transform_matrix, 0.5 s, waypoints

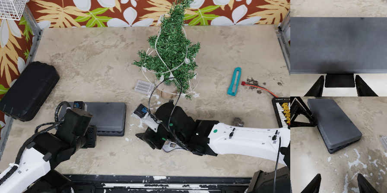R 202 44 99, 36 69 -63, 88 -47 -1, 60. L 201 241 69, 56 -1 -83, -3 -100 -1, 49. Camera -119 1 853, 50 5 -86, 2 -100 -4
right matrix: 0.305 0.880 0.364 0.202 0.550 -0.475 0.687 0.044 0.778 -0.009 -0.629 0.099; gripper: 0.060
left matrix: 0.826 -0.029 0.563 0.201 -0.029 -1.000 -0.010 0.241 0.563 -0.008 -0.827 0.069; gripper: 0.049

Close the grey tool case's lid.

right matrix: 0.304 0.880 0.364 0.201 0.549 -0.475 0.688 0.044 0.778 -0.009 -0.628 0.099
left matrix: 0.786 -0.035 0.617 0.200 -0.019 -0.999 -0.033 0.242 0.618 0.014 -0.786 0.033; gripper: 0.045
